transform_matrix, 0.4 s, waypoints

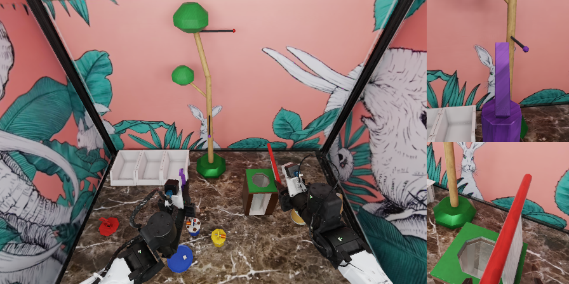R 349 -200 298, 92 25 -31, 31 -94 17, 41. L 318 115 331, 99 -13 1, -13 -99 1, 18. Camera -48 15 882, 70 1 -71, 0 -100 -1
right matrix: 0.247 0.311 0.918 0.349 0.251 -0.935 0.250 -0.200 0.936 0.169 -0.310 0.298; gripper: 0.041
left matrix: -0.005 -0.131 0.991 0.318 0.010 -0.991 -0.130 0.115 1.000 0.009 0.006 0.331; gripper: 0.018

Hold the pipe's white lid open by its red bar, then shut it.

right gripper: 0.040
left matrix: -0.019 -0.165 0.986 0.317 0.017 -0.986 -0.165 0.106 1.000 0.014 0.021 0.324; gripper: 0.000
